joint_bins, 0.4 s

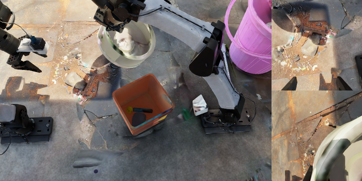R joints 60 131 141 -64 19 76, 325 60 229, 55 32 -77, -22 -84 -50, 13. L joints -3 77 67 -83 30 97, 194 303 173, -9 -50 -86, -99 17 0, 63. Camera -200 -17 781, 40 -3 -92, -5 -100 1

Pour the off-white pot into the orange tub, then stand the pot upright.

126 150 135 124 144 115 0 128 128 128 128 128 128 167
